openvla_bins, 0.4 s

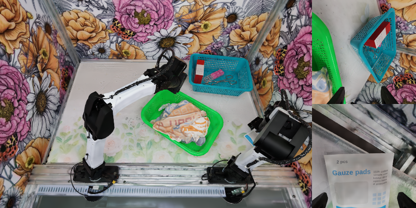R 528 161 915, 21 51 84, 49 69 -54, 92. L 121 -112 867, 46 -12 88, 42 -85 -33, 47. Camera 888, 0 -55 -84

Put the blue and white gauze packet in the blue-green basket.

126 129 132 128 129 128 255 128 128 128 128 128 128 133
